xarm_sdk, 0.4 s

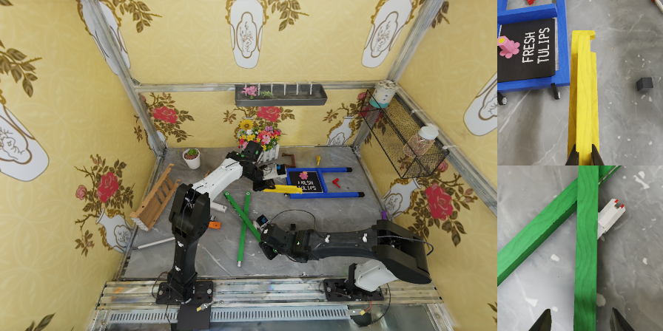R 165 5 58, 41 40 -82, 61 -79 -8, 46. L 358 -33 171, 1 -67 -74, -100 6 -7, 10. Camera -140 64 889, 65 0 -76, -1 -100 -1
right.set_servo_cartesian([165.3, 5.3, 58.4, -174.6, -34.7, 34.4])
right.set_gripper_position(414)
left.set_servo_cartesian([357.6, -33.2, 170.8, -174.8, -41.7, -97.0])
left.set_gripper_position(89)

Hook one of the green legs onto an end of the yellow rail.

right.set_servo_cartesian([167.9, 2.4, 57.3, -174.6, -35.1, 33.3])
right.set_gripper_position(413)
left.set_servo_cartesian([357.6, -33.1, 170.7, -175.0, -41.6, -96.8])
left.set_gripper_position(0)
